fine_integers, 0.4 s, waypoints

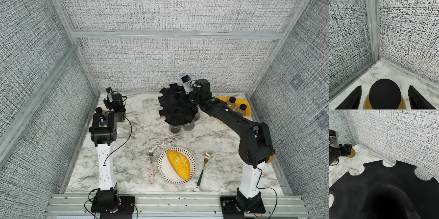R 519 -18 252, 70 61 -39, 65 -76 -1, 38. L 623 439 100, 79 59 -19, 60 -80 0, 68. Camera -126 66 888, 63 0 -77, 0 -100 0
51921,-1779,25192,-21870,-8015,-14483,3759,62337,43897,9981,-20412,-6838,-16890,6759

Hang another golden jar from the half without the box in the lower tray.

51925,-1782,25192,-21801,-8104,-14348,3164,62411,43988,9778,-20536,-6757,-16841,6758
